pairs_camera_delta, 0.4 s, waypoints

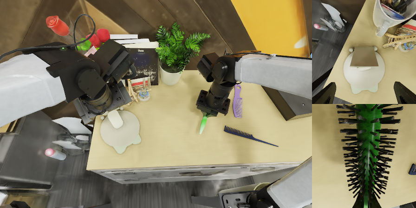R 191 40 575, -1 57 82, 91 35 -23, 7. L -150 5 467, -15 20 97, 87 -45 22, 90. Camera 556, 3 -52 -85

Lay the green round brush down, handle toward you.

R: position x=+18 y=-12 z=-3 rotation rx=+2.6 ry=-11.7 rz=-16.4 grip=-7 | L: position x=+0 y=+0 z=+0
